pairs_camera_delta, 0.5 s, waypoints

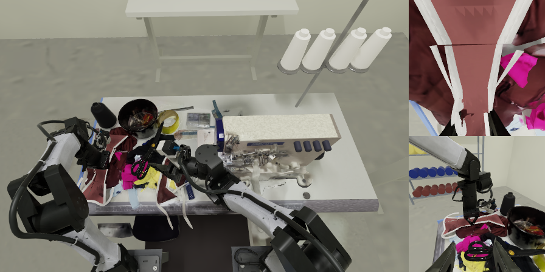R -149 68 629, -95 -19 23, 28 -84 47, 42. L -399 118 817, 0 46 89, 99 10 -5, 30. Camera 816, 0 -47 -88

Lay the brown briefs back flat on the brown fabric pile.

R: position x=+0 y=+0 z=+0 grip=+1 | L: position x=+2 y=+1 z=+8 rotation rx=-1.6 ry=+0.3 rz=-0.1 grip=-11
